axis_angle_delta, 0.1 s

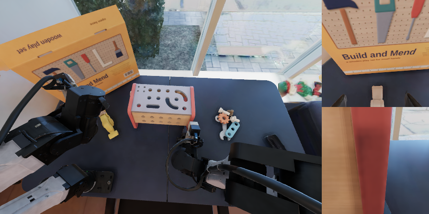R 238 -81 47, 98 -1 -18, -1 -100 -2, 14. L 276 313 192, 73 53 -44, 57 -82 -4, 67. Camera 72 17 559, 44 4 -90, 5 -100 -2

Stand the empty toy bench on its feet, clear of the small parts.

right position: -0.1 -0.5 -1.1; rotation: -0.88 0.40 0.26 2.2; gripper: 0.0
left position: 0.0 -0.1 -3.2; rotation: 0.11 -0.99 -0.03 1.1; gripper: 6.6
